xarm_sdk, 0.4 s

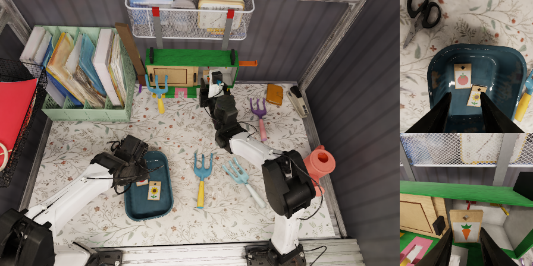R 568 -92 246, 98 18 -1, 18 -98 1, 43. L 280 166 79, 24 -7 -97, 21 -97 12, 52. Camera 12 -1 908, 46 -7 -89, -4 -100 5
right.set_servo_cartesian([568.3, -91.8, 246.4, 125.7, -89.1, 64.5])
right.set_gripper_position(391)
left.set_servo_cartesian([280.2, 166.5, 79.0, 172.8, -12.6, 13.7])
left.set_gripper_position(475)

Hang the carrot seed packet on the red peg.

right.set_servo_cartesian([579.3, -92.5, 241.2, 142.3, -88.7, 47.5])
right.set_gripper_position(0)
left.set_servo_cartesian([280.2, 166.4, 79.1, 172.7, -12.6, 13.7])
left.set_gripper_position(477)
